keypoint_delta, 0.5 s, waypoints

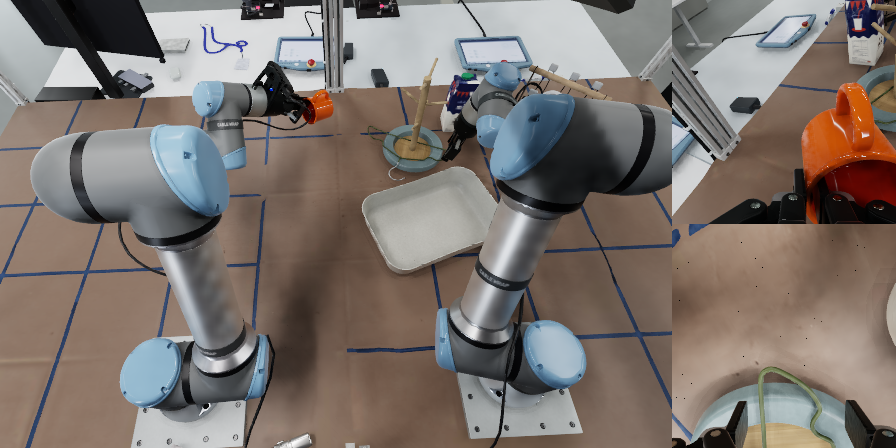R 333 867 773, -17 98 14, -41 6 -91, 70. L -99 705 813, 61 54 58, 52 28 -81, 10. Camera 940, -2 86 51, 100 2 0

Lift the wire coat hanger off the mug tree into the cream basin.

R494537508502500505498501497 L500500500495498508505503492
